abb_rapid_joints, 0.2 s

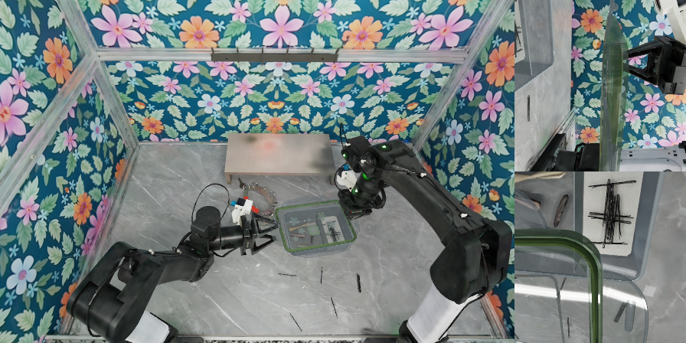R joints 19 101 95 -83 -5 9, 299 -183 181, -3 7 -100, 21 -98 -8, 1. L joints -28 86 25 52 50 -84, 254 26 176, 20 -97 -13, 6 -12 99, 68. Camera -117 69 886, 63 0 -78, 0 -100 0
T_ROB_R: MoveAbsJ [19.1,100.8,95.1,-83.2,-4.7,8.6], vmax, fine, tool0;
T_ROB_R: g_MoveTo 1.2;
T_ROB_L: MoveAbsJ [-27.5,86.4,25.3,51.8,50.0,-84.3], vmax, fine, tool0;
T_ROB_L: g_MoveTo 67.9;

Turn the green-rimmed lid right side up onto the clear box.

T_ROB_R: g_MoveTo 0.0;
T_ROB_L: MoveAbsJ [-29.6,88.2,26.2,55.7,47.1,-86.2], vmax, fine, tool0;
T_ROB_L: g_MoveTo 70.4;
